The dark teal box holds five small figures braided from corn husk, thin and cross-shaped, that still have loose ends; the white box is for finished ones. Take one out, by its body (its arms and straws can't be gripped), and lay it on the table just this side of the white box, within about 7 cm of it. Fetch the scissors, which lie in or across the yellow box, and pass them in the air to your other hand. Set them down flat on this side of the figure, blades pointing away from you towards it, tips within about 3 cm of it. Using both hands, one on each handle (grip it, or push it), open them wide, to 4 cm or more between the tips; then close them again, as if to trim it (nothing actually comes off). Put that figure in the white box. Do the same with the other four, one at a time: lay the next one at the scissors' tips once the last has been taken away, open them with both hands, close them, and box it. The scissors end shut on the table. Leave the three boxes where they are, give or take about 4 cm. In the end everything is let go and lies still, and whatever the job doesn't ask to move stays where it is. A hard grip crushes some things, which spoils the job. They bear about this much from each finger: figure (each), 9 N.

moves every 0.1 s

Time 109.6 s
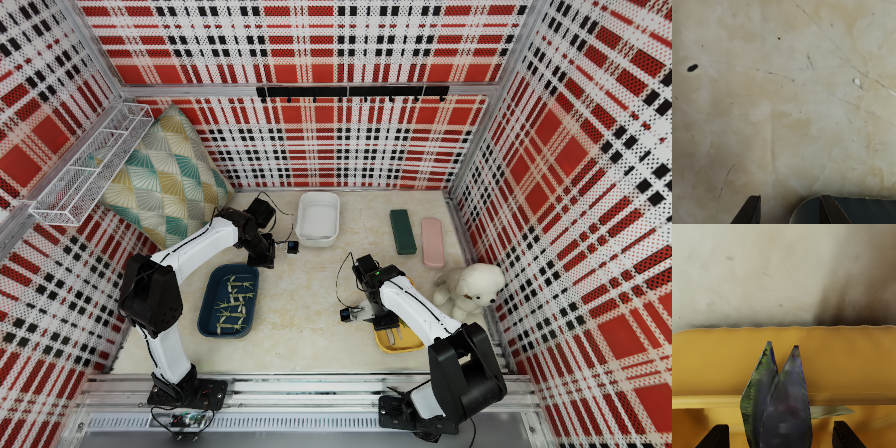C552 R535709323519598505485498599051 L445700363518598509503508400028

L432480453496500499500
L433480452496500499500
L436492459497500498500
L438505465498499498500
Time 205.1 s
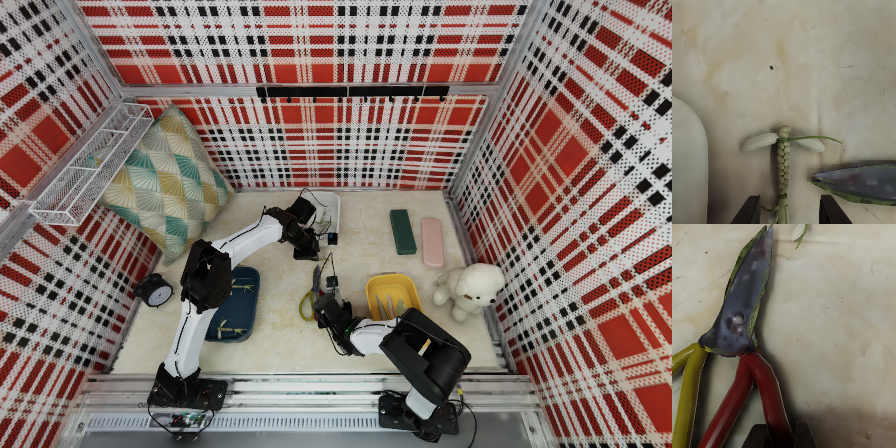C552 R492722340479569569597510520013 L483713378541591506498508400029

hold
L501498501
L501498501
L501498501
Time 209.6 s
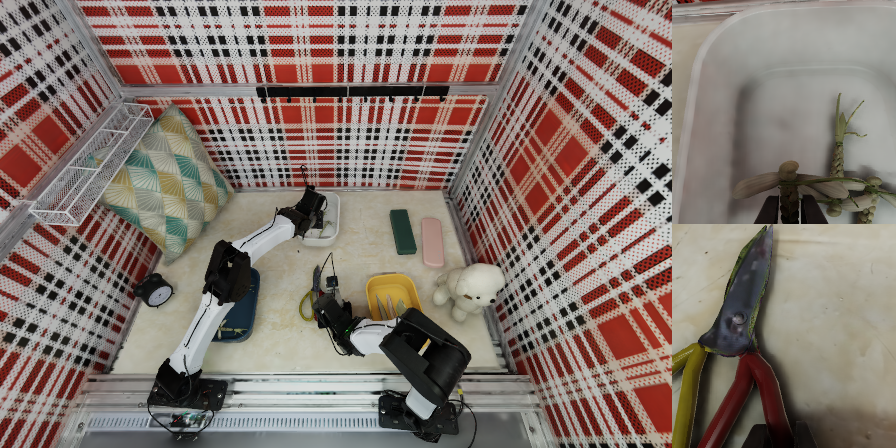C552 R492722340479569569597510520013 L476711421503572569600502493010

L505518507504489498500
L505506503504495499500
L504501503504497500500
L503500502504498501500
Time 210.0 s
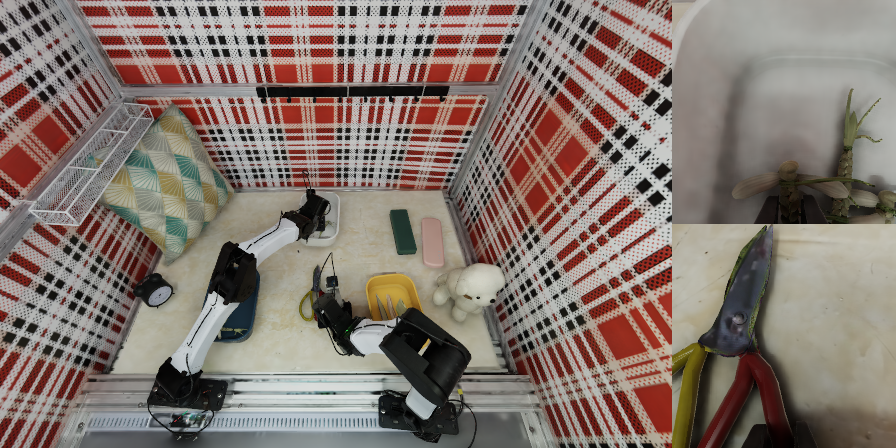C552 R492722340479569569597510520013 L477717422500572569600501499010

L503501501503498501500
L502501500503498501500
L502502500502497501500
L502502500502497501500
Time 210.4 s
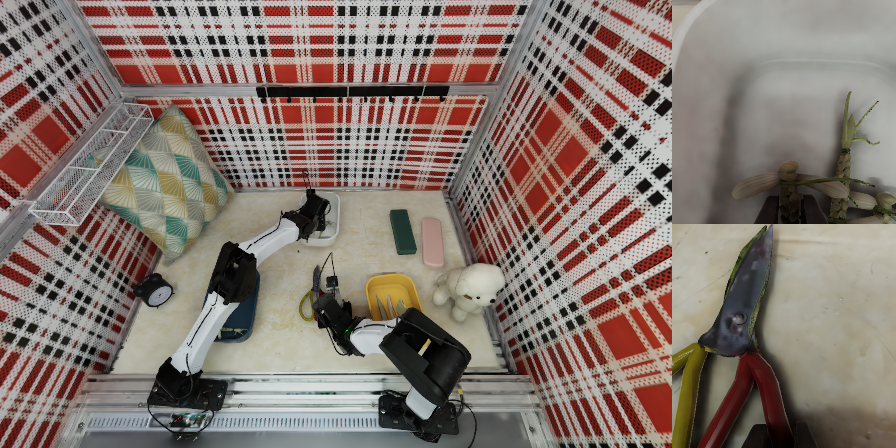C552 R492722340479569569597510520013 L477717422500572570600500500010

L502502499502498501500
L502502499502498501500
hold
L499502499
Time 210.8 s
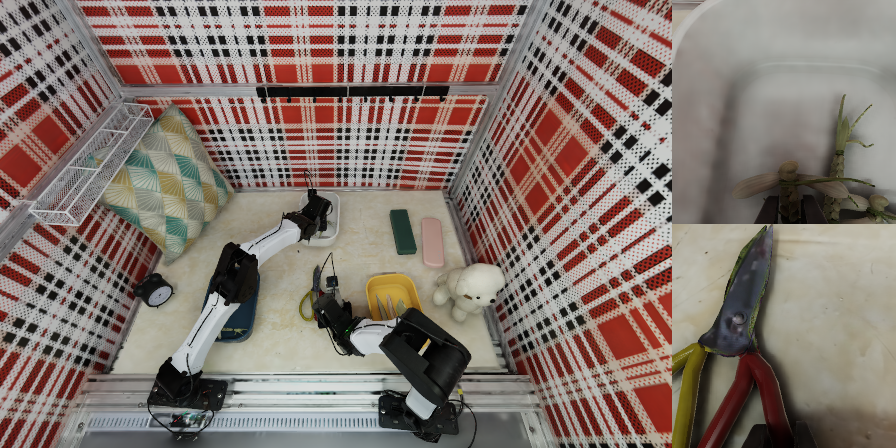C552 R492722340479569569597510520013 L478716422499570571600501501010

L498503499
L497504499
L498501500
hold
hold
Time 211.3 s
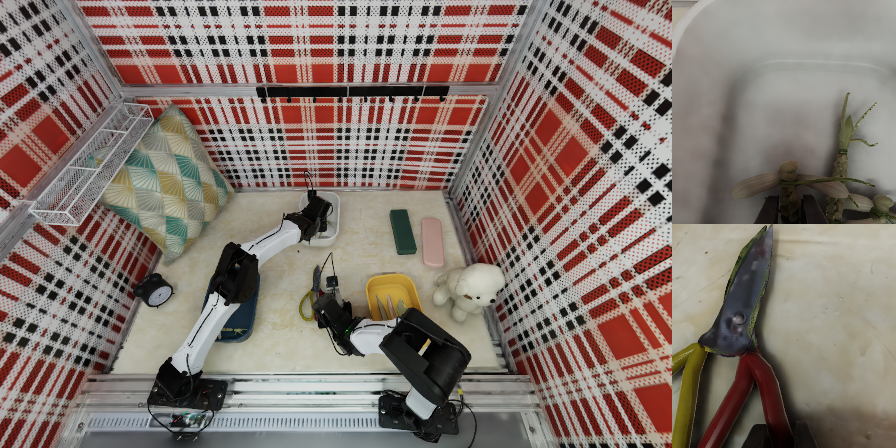C552 R492722340479569569597510520013 L478717422498570572600501502010

L499501499499500500511
L498502499499500501511
L498474497499501501507
L498447494499502501500
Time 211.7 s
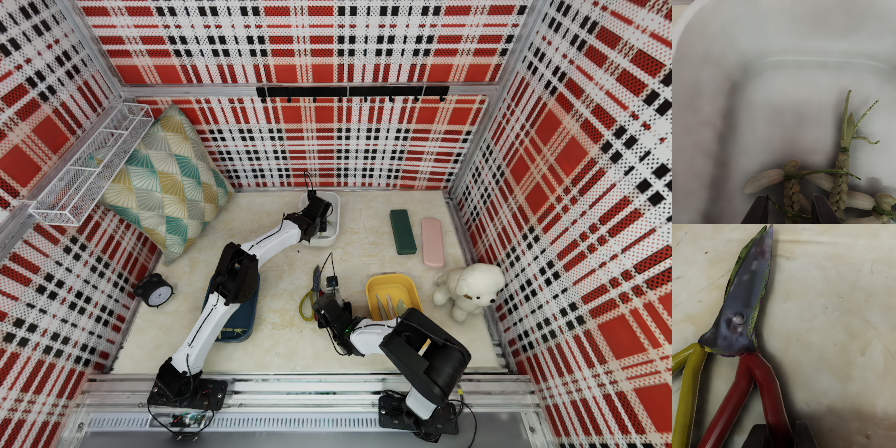C552 R492722340479569569597510520013 L477717422497571570600502502021

L502422476499515503500
L507401460500528504500
L502404446501536505500
L501411445504540503500
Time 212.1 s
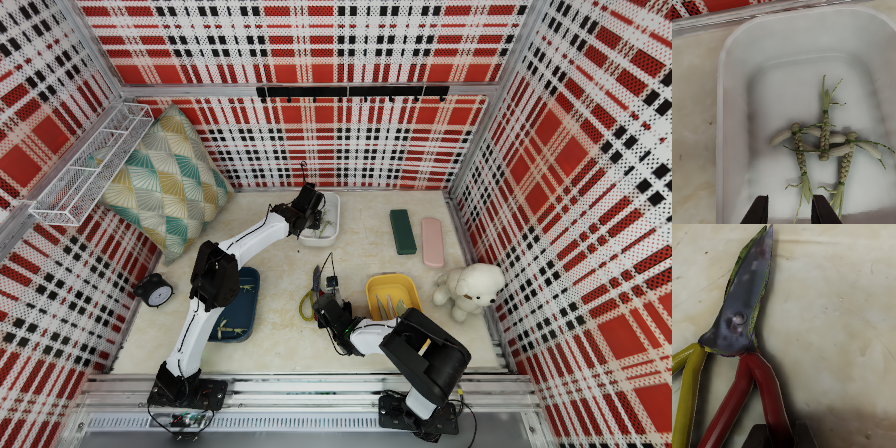C552 R492722340479569569597510520013 L475697410507574567598507481021

L489445442502539504508
L478476441500538507508
L467497435496538510505
L458501433495538511500
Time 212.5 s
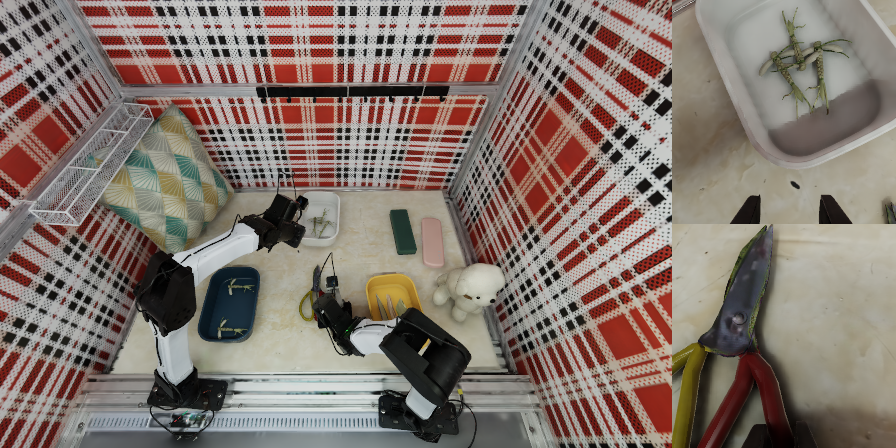C552 R492722340479569569597510520013 L464694388521580556585513449029

L455497429494539510500
L455496424492540510500
L455498421491540510500
L455502418490541510500
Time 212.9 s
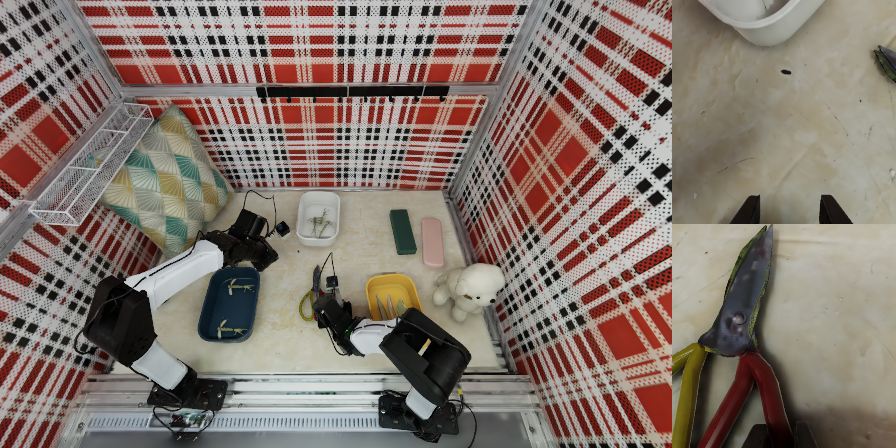C552 R492722340479569569597510520013 L447697366526588540562517423029

L454504416489541510500
L454504415489541509500
L454503415488541508500
L454503413487542508500
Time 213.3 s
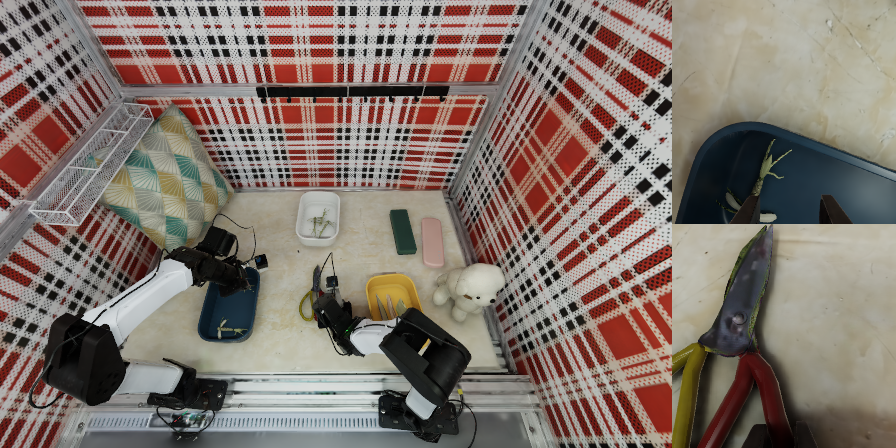C552 R492722340479569569597510520013 L429700344525594522531514406029

L455504416488541508500
L456505418488541507500
L463514438491535506500
L470523457493530505500
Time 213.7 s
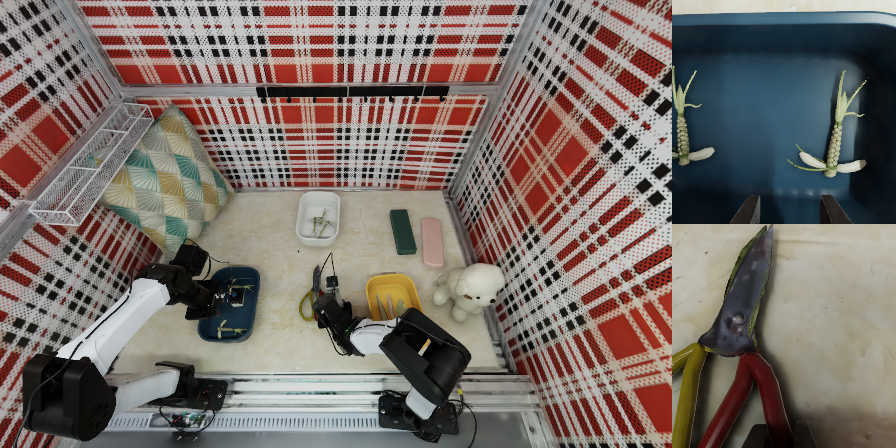C552 R492722340479569569597510520013 L414704326519598507500507400029

L485528472493517502500
L497526481493506499500
L503515491496502497500
L504505496499501497500
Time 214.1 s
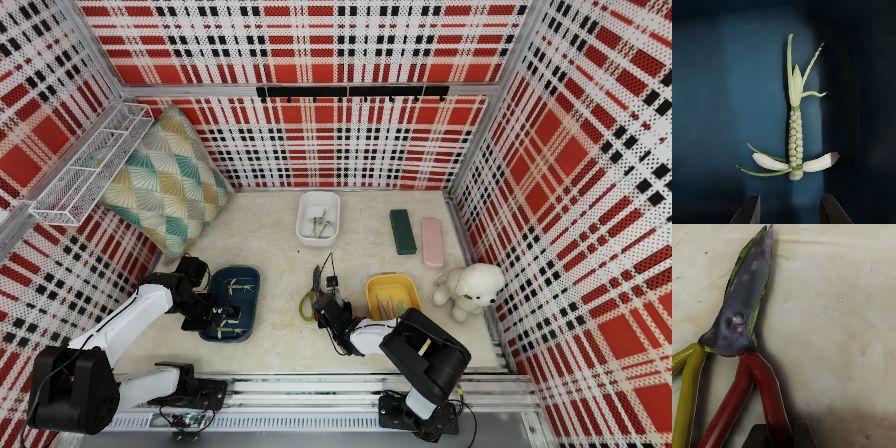C552 R492722340479569569597510520013 L411712320516599499492500400029

L504498498500501497500
L504497497499501497500
L504497495498501497500
L504497494498501497500
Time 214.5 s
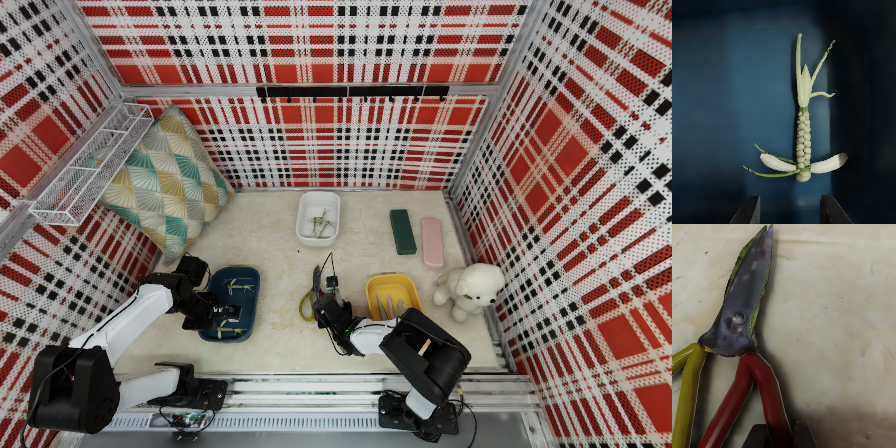C552 R492722340479569569597510520013 L411713321516599500492502400029

L504497494498501497500
L504497494498501497500
L503497495
L502497497
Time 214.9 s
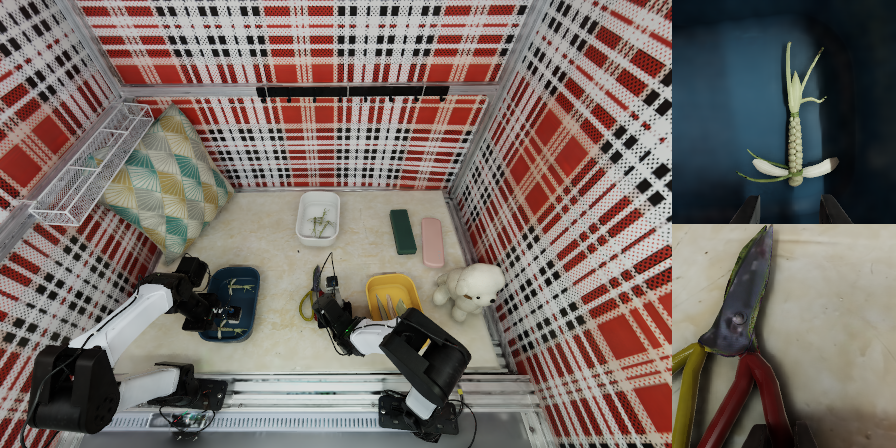C552 R492722340479569569597510520013 L412712320518598498491500400029

L501497499
L500498501
L500498501
L500499502
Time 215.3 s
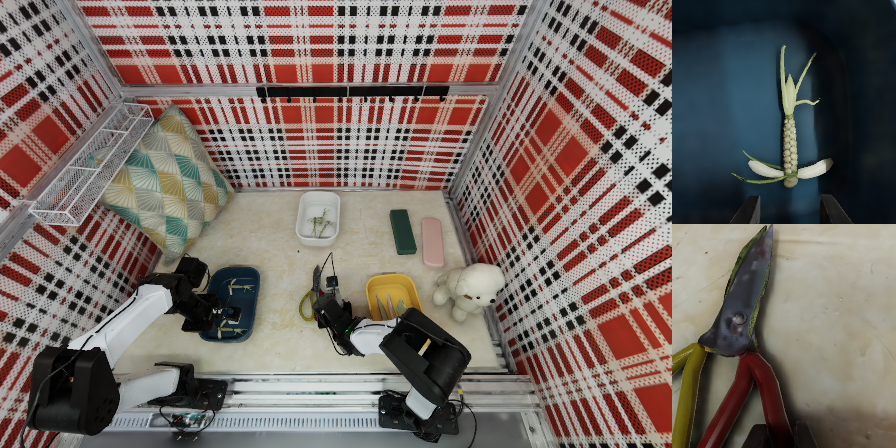C552 R492722340479569569597510520013 L412712319519598498491499400029

L500499502
L500499502
hold
L500499502
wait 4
L503507505502498500500
L506514509505497500500
L508520507504498500500
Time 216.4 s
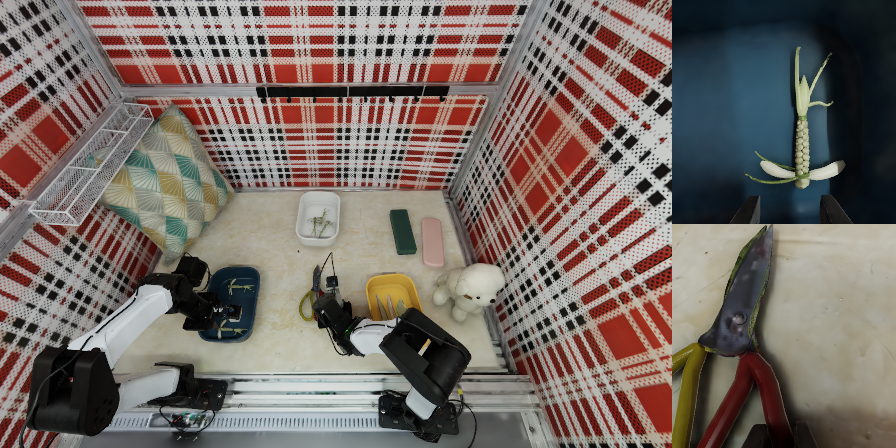C552 R492722340479569569597509520013 L413713321519598501492503400029

L509525502
L507524499500500500500
L504522498
L502519496498500501500
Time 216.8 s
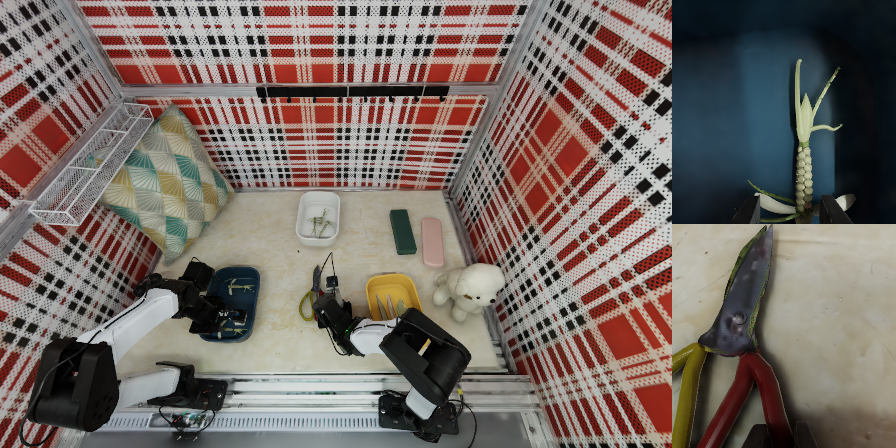C552 R492722340479569569597510520013 L414718321520598501492503400029

L502516495
L502514493496500501500
L500513491496500501500
L499513490495500501500
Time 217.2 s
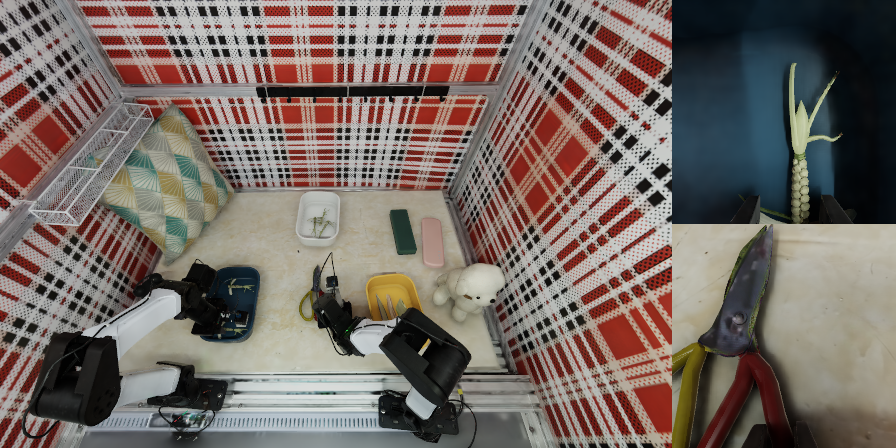C552 R492722340479569569597510520013 L415721320519598499491501400029

L499513489494500501500
L499512490495500501485
L499510491496500501485
L500506494499500501487
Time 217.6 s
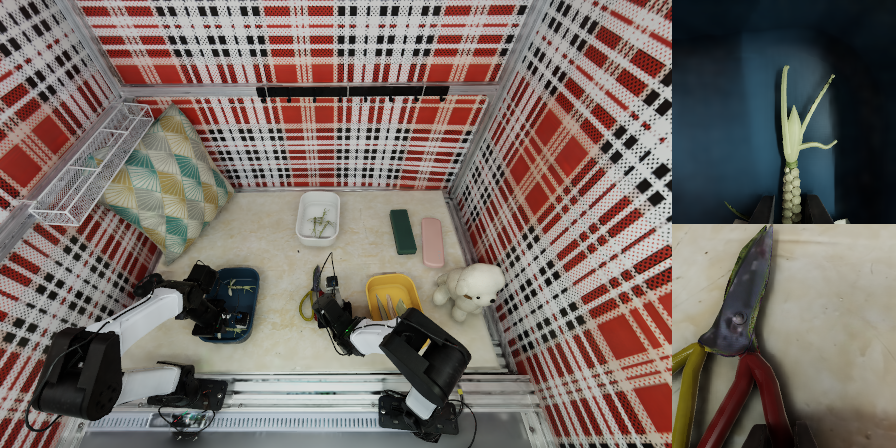C552 R492722340479569569597509520013 L415722319519598497491499400014

L500504494499500501495
L500502493
L499501493
L498481488
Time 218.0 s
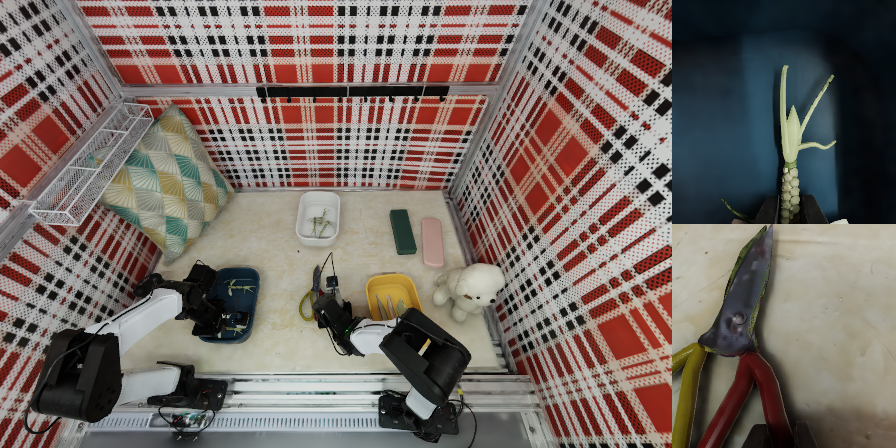C552 R492722340479569569597509520013 L415721319519598498491500400011

L497462484497500501500
L497439484497498501500
L497429484496496501500
L515447506496494501500
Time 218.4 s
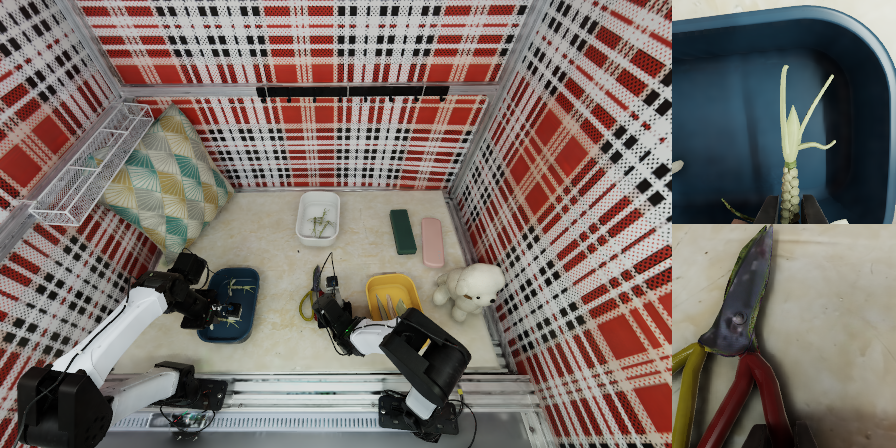C552 R492722340479569569597509520013 L415701321520598505493506400011

L532468529496491501500
L551493552499493500500
L558506567504493499500
L559511568506494499500
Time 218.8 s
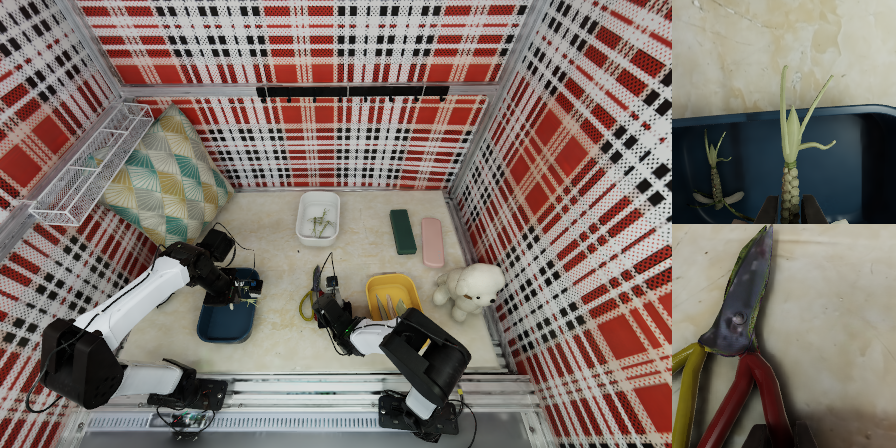C552 R492722340479569569597509520013 L431697334521598502494503400011

L559509566507495500500
L558509562505496500500
L557511557503496501500
L553513551500496503500
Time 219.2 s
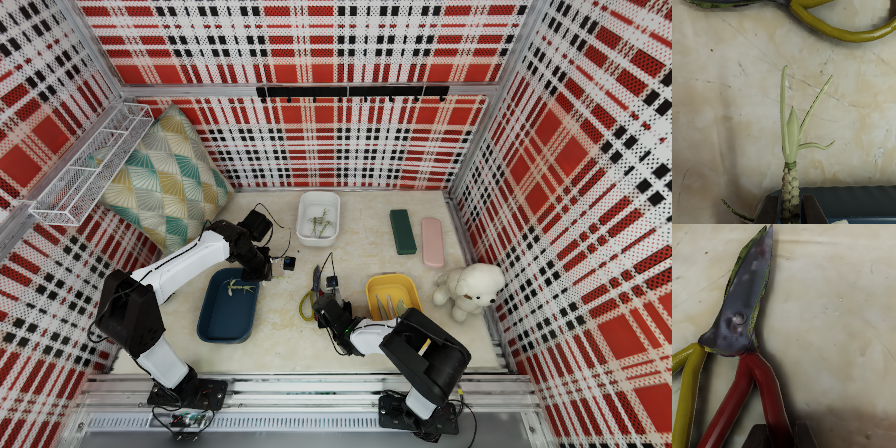C552 R492722340479569569597509520013 L451699353521598505494506400011

L550515546498497505500
L548516543497497505500
L545517540497497505500
L543524540499498504500
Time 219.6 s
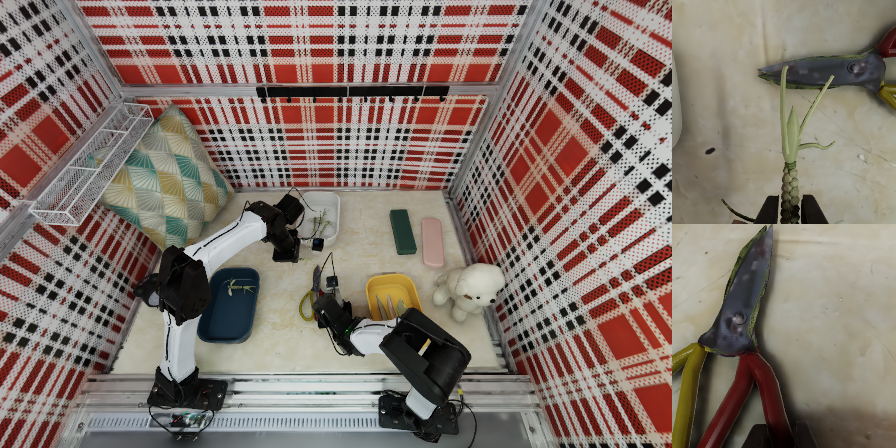C552 R492722340479569569597509520013 L469701370521598506495507400011

L542532540501498503500
L532545532503499502500
L524554525504499501500
L511548512
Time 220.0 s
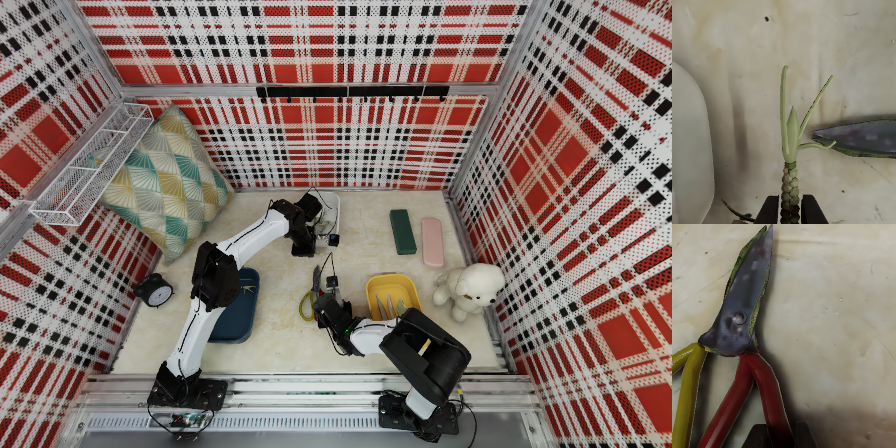C552 R492722340479569569597509520013 L479712379520598507495508400011

L508539509502499501500
L504530504
L502525501499499502500
L501522499
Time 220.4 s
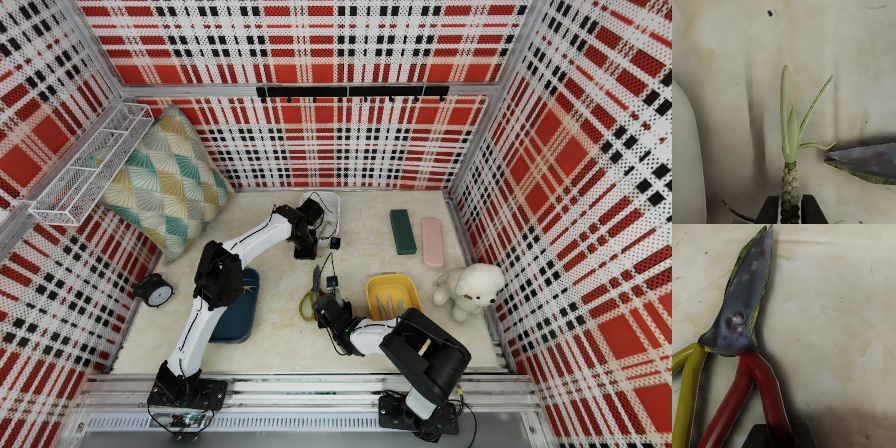C552 R492722340479569569597509520013 L479717380521597508495509401011

L501519499
L501517499
L501515499
L501515500
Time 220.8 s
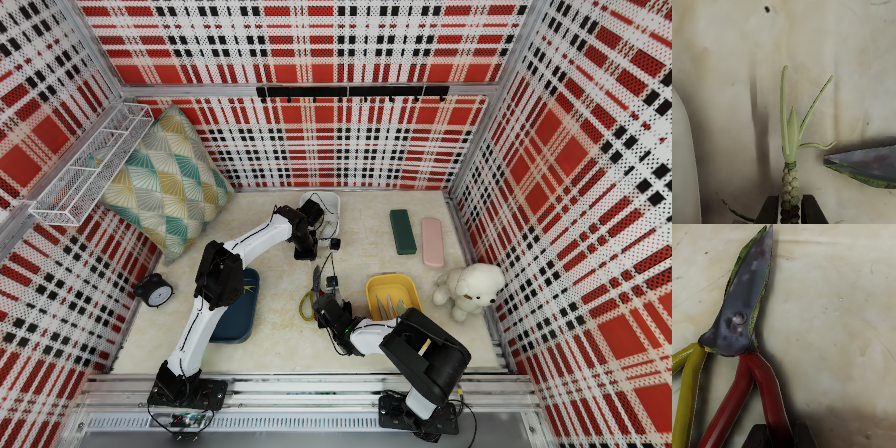C552 R492722340479569569597509520013 L479718380520598507496508400011

L501514500
L501511499
L501505499
hold
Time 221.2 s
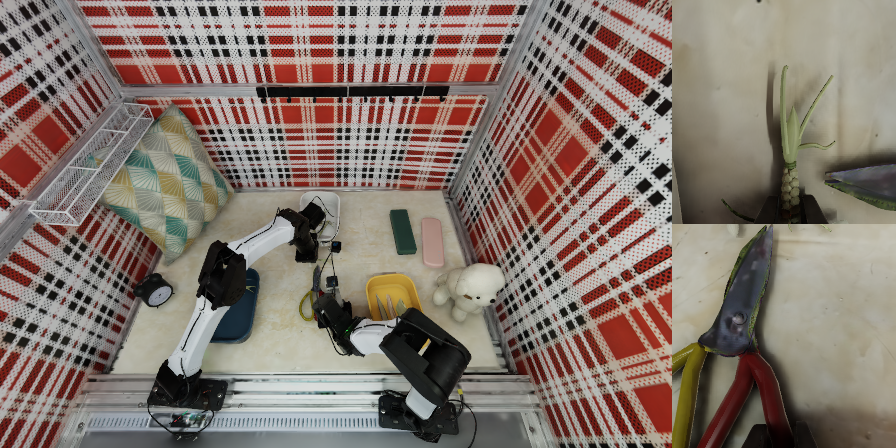C552 R492722340479569569597509520013 L479722380519598507496507400011

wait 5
L500498500
hold
hold
hold
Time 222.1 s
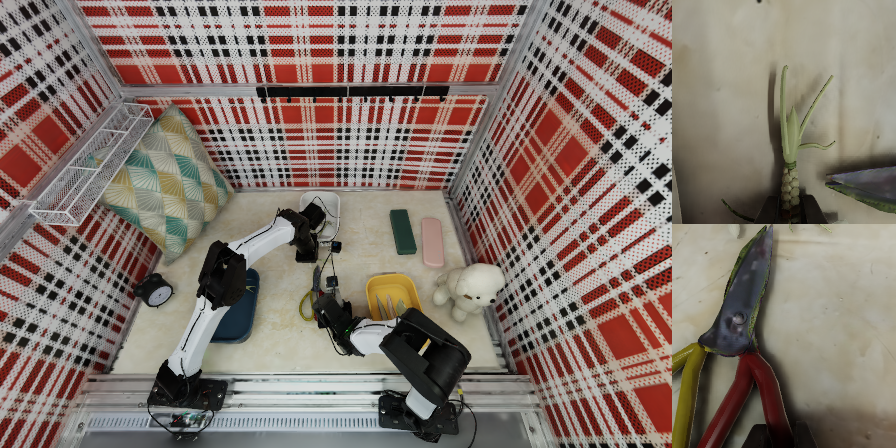C552 R492722340479569569597509520013 L480722380518598507496508400011

L499499500500500500515
L499499499500501500515
L500472498502499499508
L500444498503498497500
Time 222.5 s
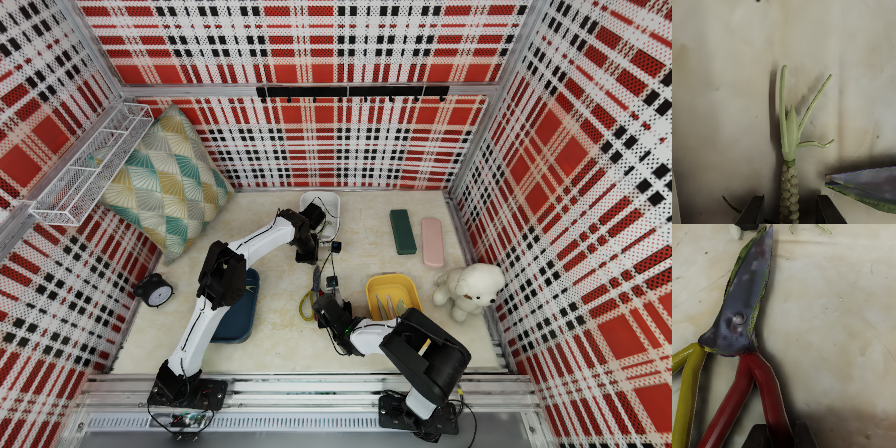C552 R492722340479569569597509520013 L479722379518598506496507400025

L506422504511486485500
L511404511520475472500
L509422501520470469507
L512446498519470468507
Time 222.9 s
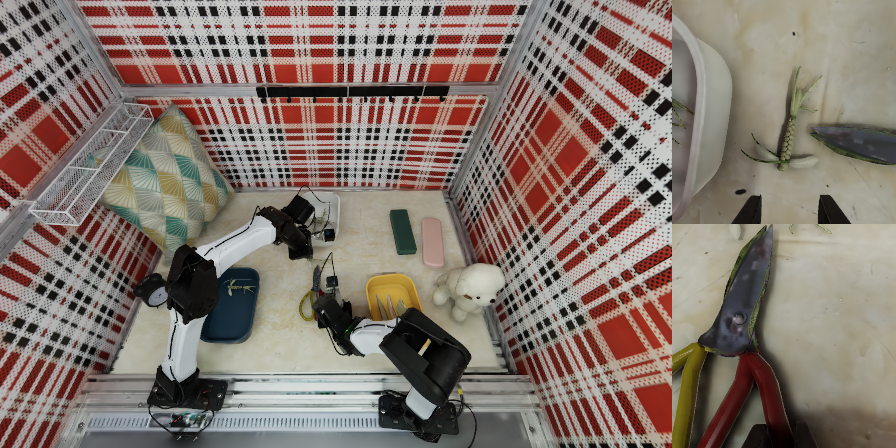C552 R492722340479569569597509520013 L477702375531592523519517403029

L512474491515470469500
L512489483512469470500
L509485479513464467500
L507473481516459463500
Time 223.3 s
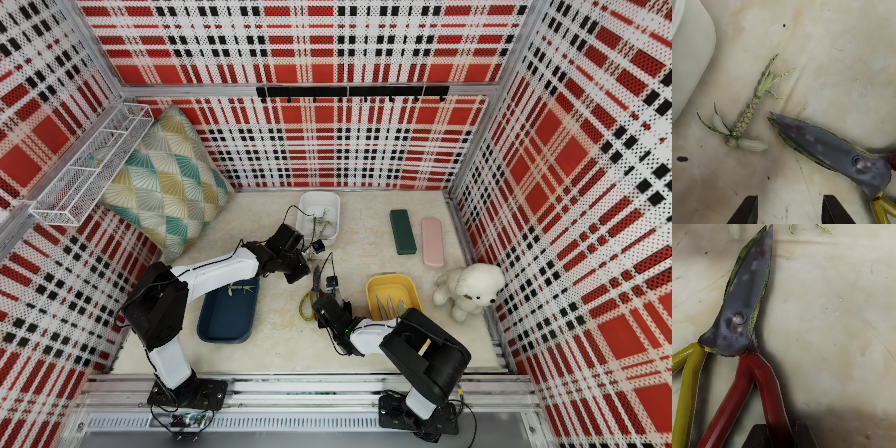C552 R492722340479569569597509520013 L475707364538586534545515412031

L504469475518454459500
L502471469517452457500
L501497470512463469500
L500521475508474481500
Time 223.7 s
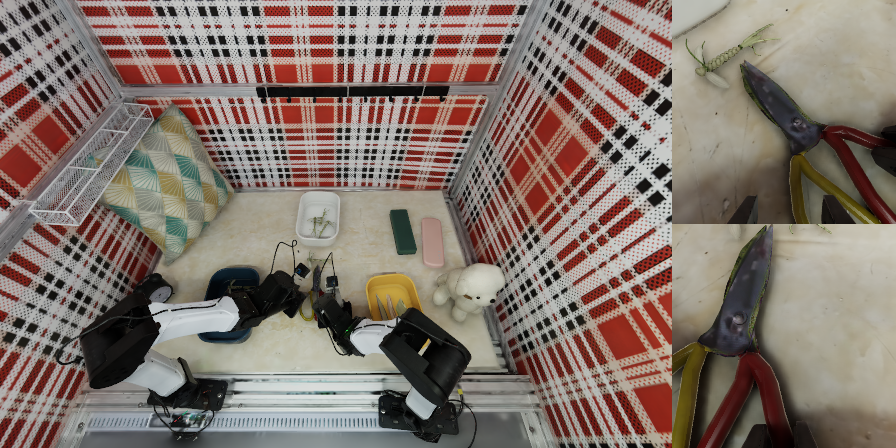C552 R492722340479569569597509520013 L473711343542571557578504437031

L501525491505487491500
L501524498503496498500
L503511505503500498500
L502506504503500499500
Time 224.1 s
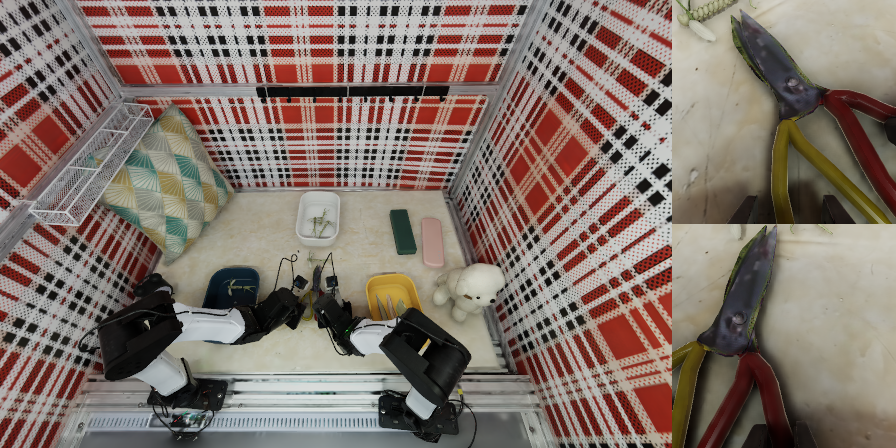C552 R492722340479569569597509521013 L472720340540570559581503442031

L497510501501501502500
L493517498499502505500
L489516502499504506500
L485514504500507506500
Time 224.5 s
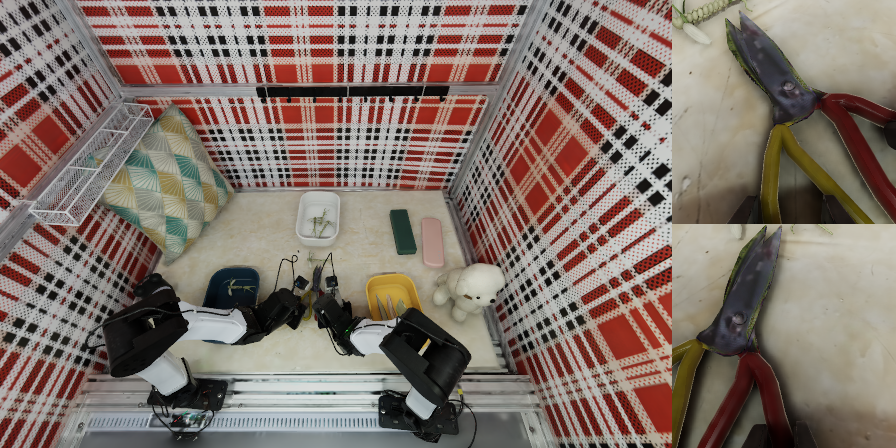C552 R492722340479569569597508521013 L472721341541569559581503441031

L482511508500508506500
L480509511500509506500
L484506511499510505500
L488502511500510503500
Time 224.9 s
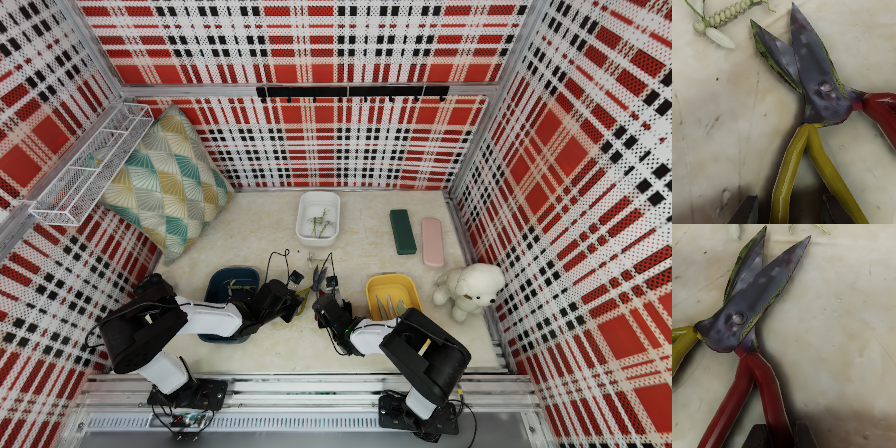C552 R492722340479569569598509520013 L468722345543570558578504438031

L488500513500507502500
L487498516501503502500
L491498512
L495499507
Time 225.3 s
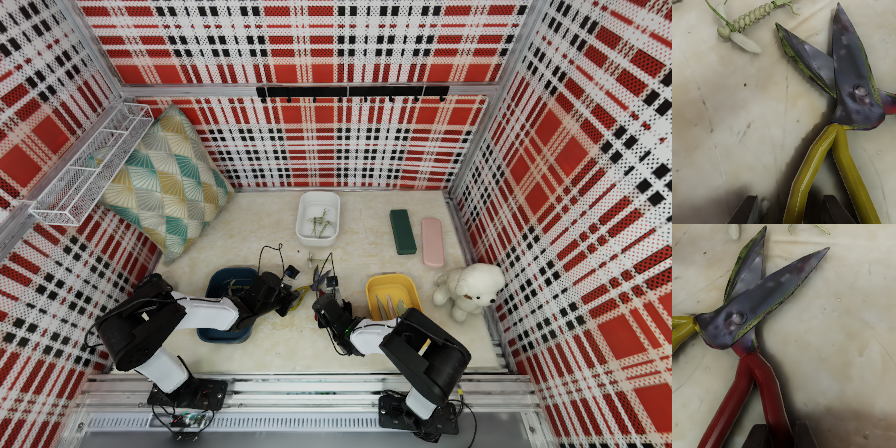C552 R492722340479569569598509520013 L465721350544570557577504436031

L498499503
L498499503
L498499503
L498499503
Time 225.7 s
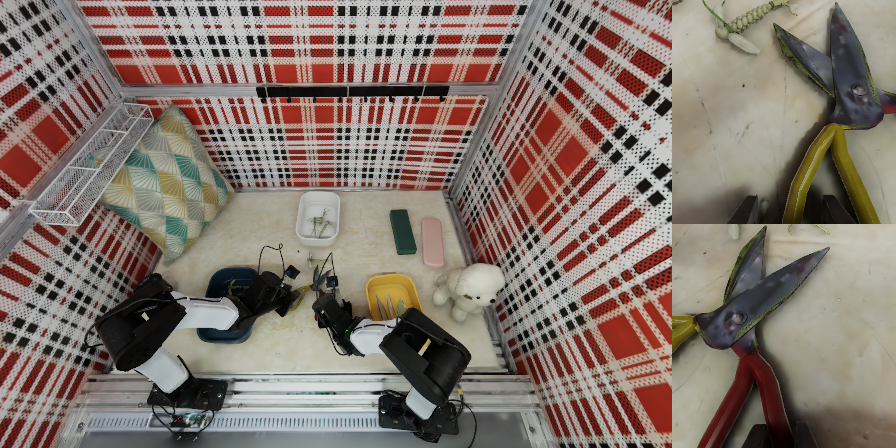C552 R492722340479569569598509520013 L465721350544570556576505435031

L498500503
L498500503
L499500502
hold
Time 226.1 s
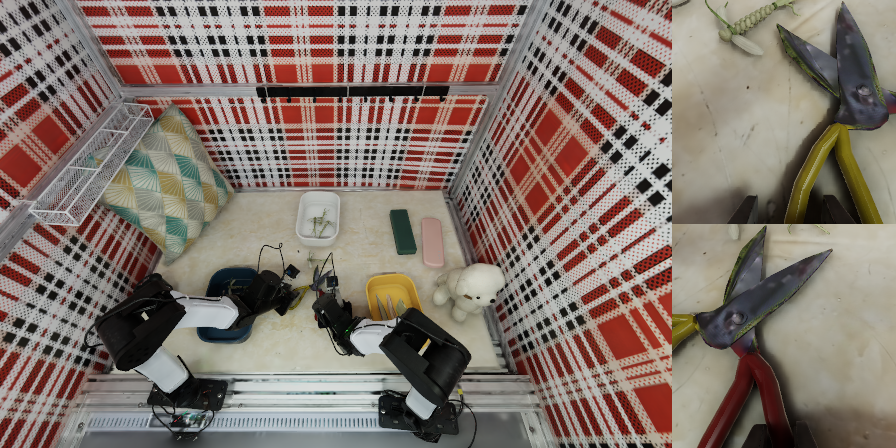C552 R492722340479569569598509520013 L464721350544570556575506434031

hold
hold
L509500491494500492493
L519500481487500485493
L523500476486499483500
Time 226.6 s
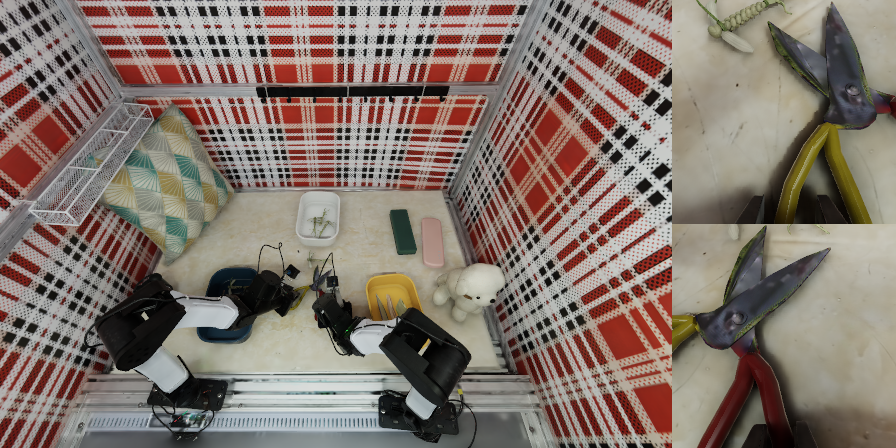C552 R492722340479569569598509520013 L466722349547571553576498434025

L523500473486498484500
L523500472491497489500
L522502471493496493500
L518503474496495497500
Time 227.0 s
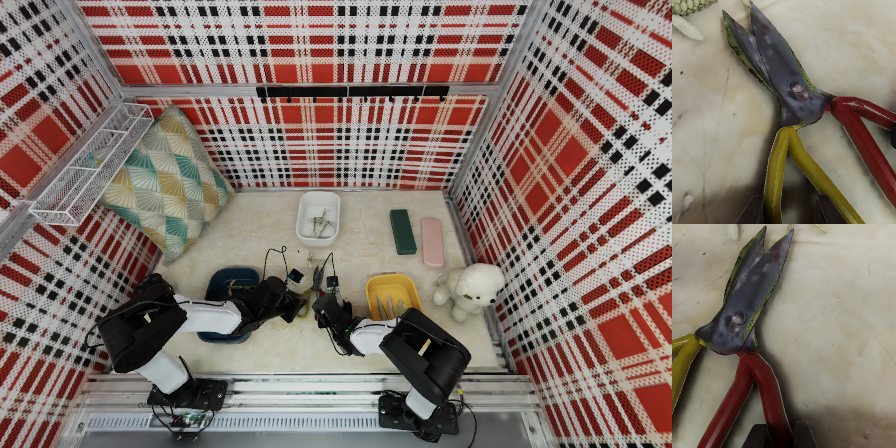C552 R492722340479569569598510519013 L472721343552570549577487438025

L512504479498494500500
L506501487501496502500
L503498492503498503500
L502499493
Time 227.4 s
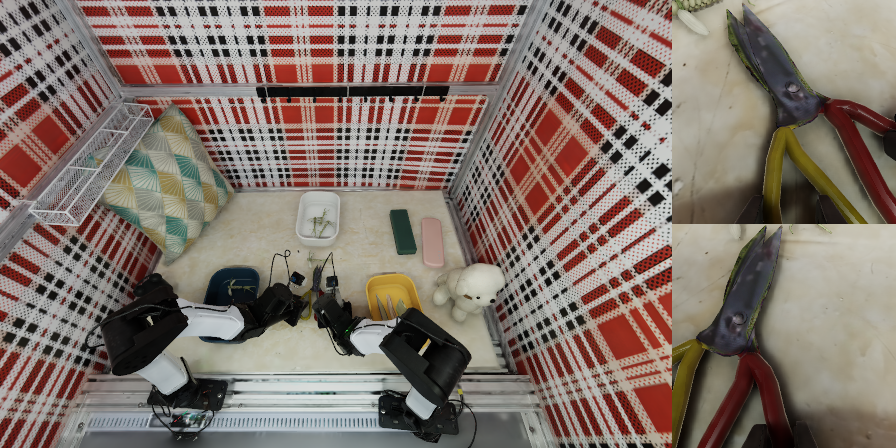C552 R492722340479569569597510520013 L473721341547570554581489443025

L502499493
L502499493
L503499493
L503499493
L503499493
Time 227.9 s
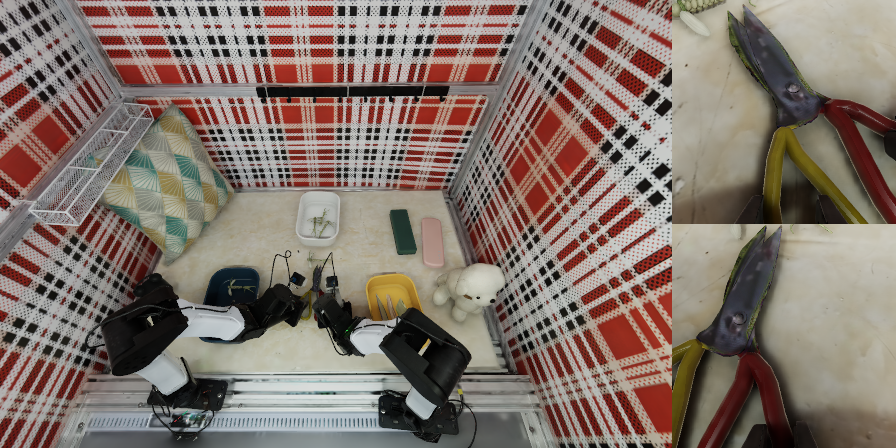C552 R492722340479569569597510520013 L473721341546570555582491443025

L503499493
L502499494
L503500494
L503500495499503499500
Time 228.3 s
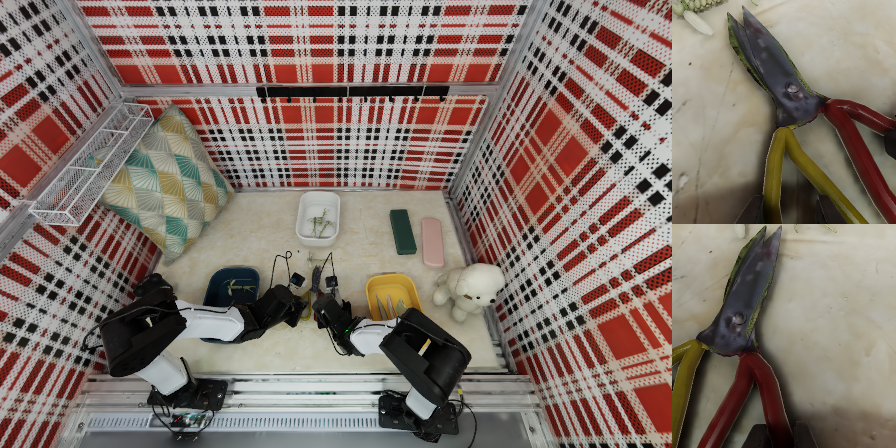C552 R492722340478569569597510521013 L472721341545570556582492444025

R502499501 L504500495499503498500
R502499501 L504500495499503498500
R502499501 L503500496499502498500
R502499501 L504500496499502498500
R502499501 L504500496
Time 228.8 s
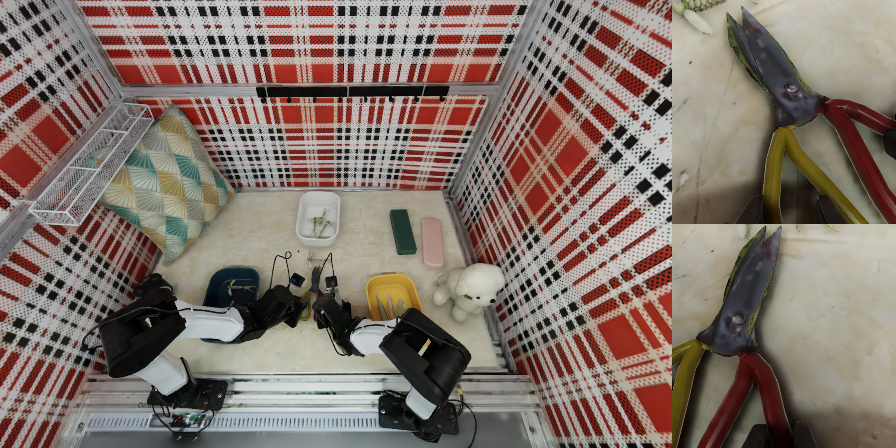C552 R491722340478569569597510521013 L472721341545570556582492443025

R502499501 L504500497
R503499502 L504500497
R503499502 L503500497
R503499502 L503500498
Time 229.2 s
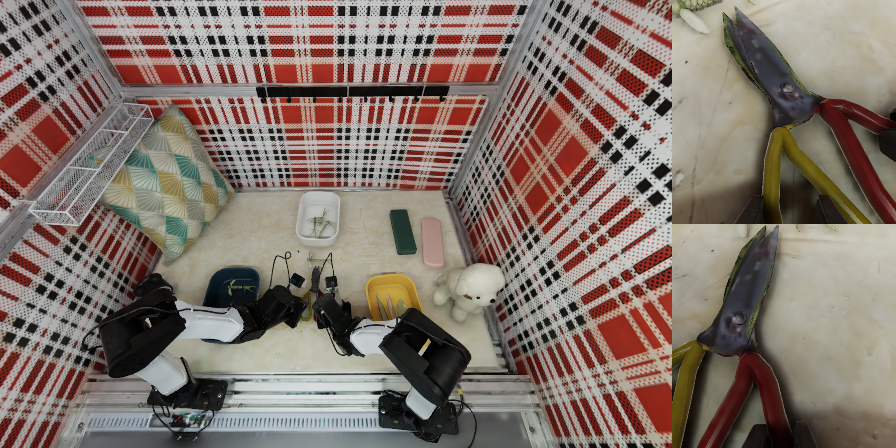C552 R491722340478569569597510521013 L473721340546570555582491443026

R502499501 L502500498
R502499501 L502500499
R502499501 L502500499
R502499501 L502500499
R502499501 L502500499
R502499501 L502500499
R503499502 L502500499
R503499502 L502500499
R503499501 L502500499
R502499501
R501499500 L505502493498502498500
R500500500500500500490 L508503487495504496500
L511505482494505495500
L513506479493507496500
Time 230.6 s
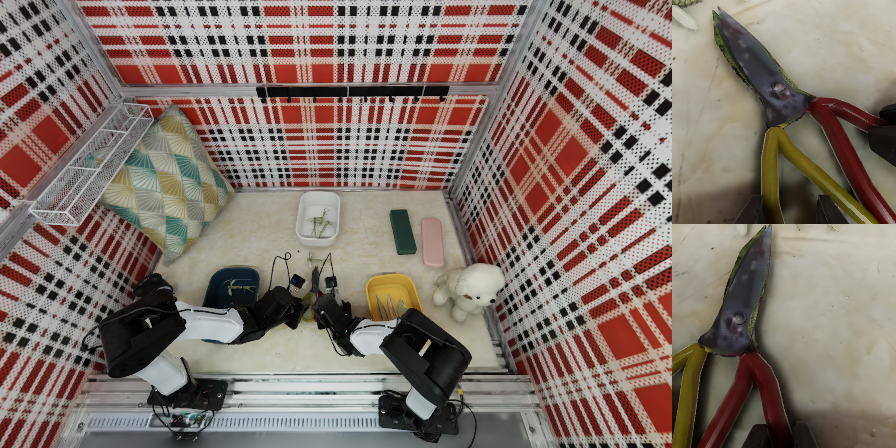C552 R492722340478569569597509522013 L474721339548569553581488442026

L511506482494505498500
L510506485495504500500
L504503492499501501500
R499500502 L499499499502498503500
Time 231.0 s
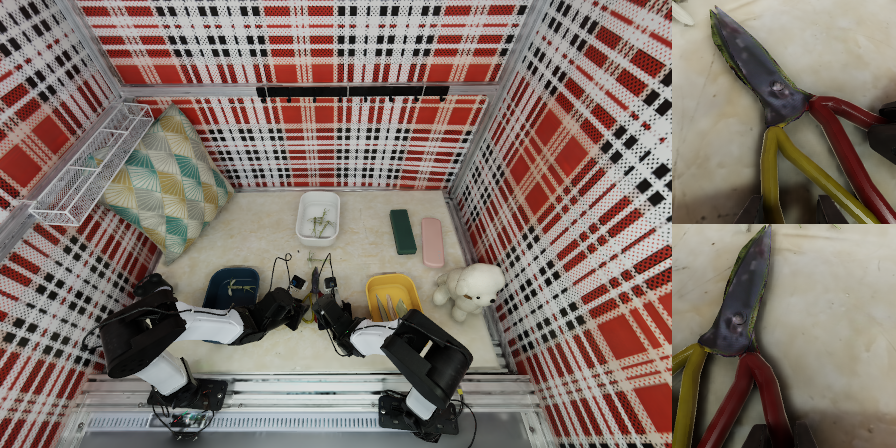C552 R492722339478570568597508523013 L474721338548569553581488443026

R499500502500502502490 L499499500502498503500
R499500502500502503490 L499499499501498502500
R499500502500502503490
R499500502500502503490
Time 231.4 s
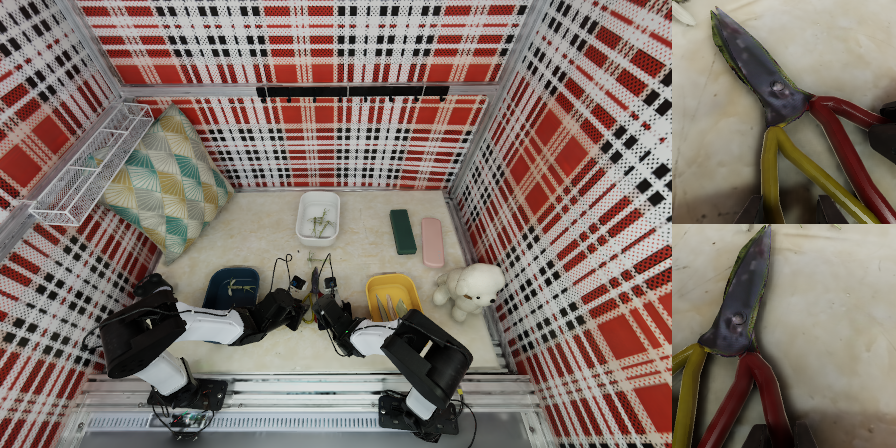C552 R492722339478570568597507524013 L474721338548569554581489443026

R499500502500502503490
R499500502500502503490
R499500502500502503490
R499500502500502503490
R499500502500502503490
R499500502499502502490
R499500502499502503490
R499500502500502503490
R499500502499502502490
R499500501500501501517 L504485503503499498504
R500500500500500499517 L509471506506499494500
R500500500500500500514 L511458509507498492500
L507445523511493490500
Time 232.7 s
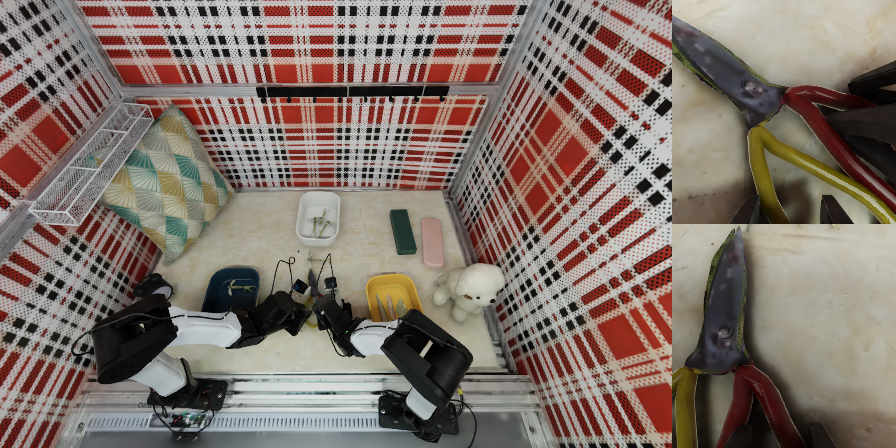C552 R492722339478570568597507523028 L476719333552570548577486438030

R495486504503500504500 L480464519508491508500
R491472507506500507500 L453486514505490527500
R488459509507500509500 L455487522508487523500
R486447512509500511500 L463485530511484514500
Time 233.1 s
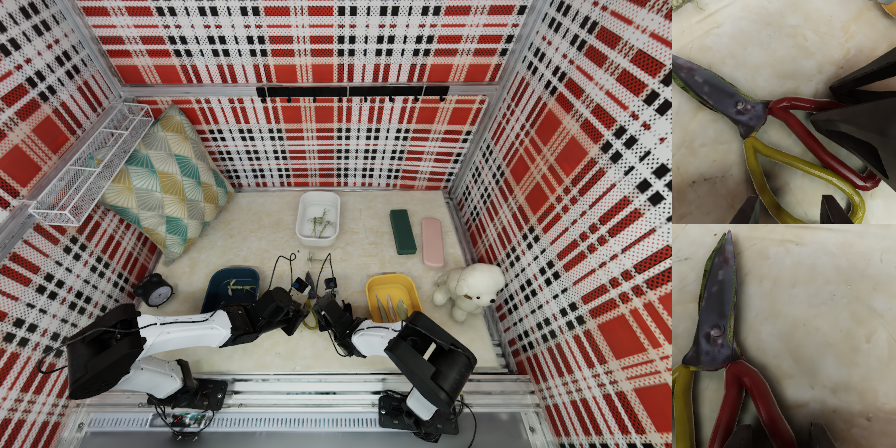C552 R492721337477572566597508525028 L474712330549574545574492433030

R489461509501485498500 L473483533513484507500
R492478504492468484500 L480481535513484503500
R485479521495451482500 L480483535512483503500
R476475536500439486500 L480485534511483503500
